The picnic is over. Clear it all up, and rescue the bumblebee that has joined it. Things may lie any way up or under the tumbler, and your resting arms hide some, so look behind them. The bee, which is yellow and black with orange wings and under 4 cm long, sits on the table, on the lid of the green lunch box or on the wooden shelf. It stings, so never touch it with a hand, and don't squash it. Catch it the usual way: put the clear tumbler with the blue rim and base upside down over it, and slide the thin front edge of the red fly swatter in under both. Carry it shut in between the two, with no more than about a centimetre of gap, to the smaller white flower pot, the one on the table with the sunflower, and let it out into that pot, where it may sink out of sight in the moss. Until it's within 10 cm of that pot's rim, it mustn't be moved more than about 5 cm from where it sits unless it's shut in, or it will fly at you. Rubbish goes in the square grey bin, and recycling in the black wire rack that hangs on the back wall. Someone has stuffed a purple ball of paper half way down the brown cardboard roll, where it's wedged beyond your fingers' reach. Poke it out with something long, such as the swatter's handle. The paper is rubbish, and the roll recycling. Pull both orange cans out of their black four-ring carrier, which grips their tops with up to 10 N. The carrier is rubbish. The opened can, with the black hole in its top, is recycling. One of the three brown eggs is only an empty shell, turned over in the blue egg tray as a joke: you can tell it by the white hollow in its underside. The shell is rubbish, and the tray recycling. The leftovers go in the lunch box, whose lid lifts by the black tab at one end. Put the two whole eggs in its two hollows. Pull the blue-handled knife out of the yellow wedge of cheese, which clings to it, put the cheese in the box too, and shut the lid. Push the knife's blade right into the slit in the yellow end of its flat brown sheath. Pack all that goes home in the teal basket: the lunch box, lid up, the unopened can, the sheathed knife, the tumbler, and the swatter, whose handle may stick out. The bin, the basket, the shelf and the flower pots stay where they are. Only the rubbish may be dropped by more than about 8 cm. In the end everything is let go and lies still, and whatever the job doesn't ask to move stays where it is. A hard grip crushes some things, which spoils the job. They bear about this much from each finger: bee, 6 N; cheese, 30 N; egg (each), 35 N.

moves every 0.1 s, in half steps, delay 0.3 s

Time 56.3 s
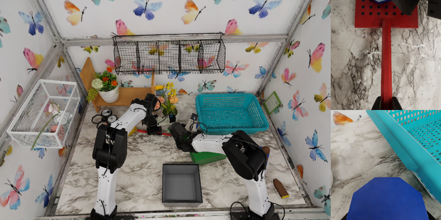C550 R533705399530548582591511460061 L490704388537593506515501401012

R494498497 L519520510
R494498497 L517518511
R496498497 L513512507
L510508506
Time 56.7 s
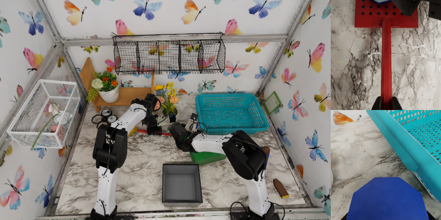C550 R532704399530548582591511460061 L491705389538592506515500401012

L509506504
L509506504
L506504503
L504502503
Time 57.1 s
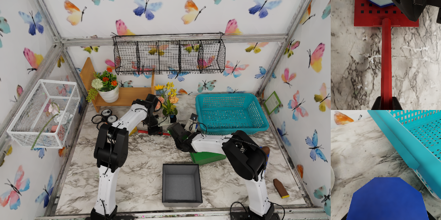C550 R532704399530548582591512460061 L492706389538592506514501401012

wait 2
R493494495506498499490 L494502497503502492490
R484488490512498496490 L487502493503502485490
R478480489517492494490 L480494483499496485490
R478468496523490493490 L470472473494486488490
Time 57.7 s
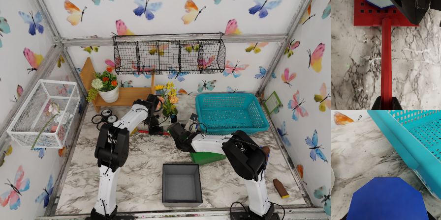C550 R532704399530548582591512460061 L492707390538592506514501401012

R477462507522486495490 L466456468494480489490
R466454513518480500490 L462446466494474489490
R458432524520478503490 L460438467496470488490
R455412535522480509490 L462432470500470487490
